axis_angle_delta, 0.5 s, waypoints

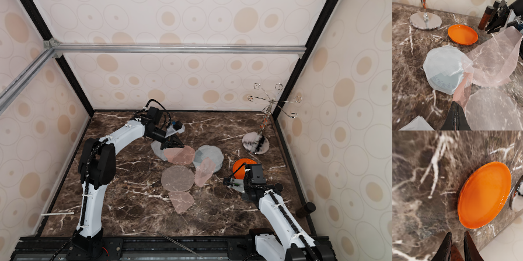R 237 -313 65, 48 -13 -87, 84 -23 50, 13. L 404 -12 135, -14 -85 -50, -98 6 17, 3. Camera -114 -64 893, 63 -2 -78, 0 -100 2

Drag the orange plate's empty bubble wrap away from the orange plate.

right position: 0.0 0.0 0.0; gripper: 1.3
left position: 1.4 21.7 0.5; rotation: -0.02 -0.01 1.00 15.0; gripper: 0.0
